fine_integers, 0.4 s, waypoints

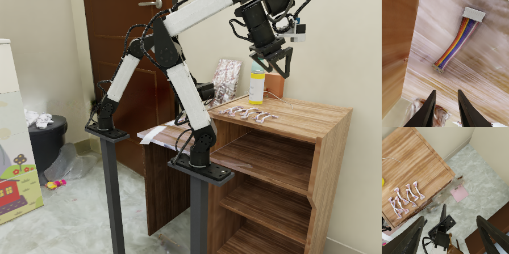R 135 -416 394, 37 -31 -88, -64 -77 0, 94. L 333 0 47, 21 -13 -97, -51 83 -22, 38. Camera -644 -741 523, 73 59 -35, 63 -77 0
13544,-41589,39388,27114,-9821,6968,9400,33276,31,4729,-8283,28469,-2684,3849

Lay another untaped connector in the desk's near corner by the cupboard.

13546,-41563,39380,27120,-9831,6968,9400,36228,9231,6564,-16394,26931,191,3741
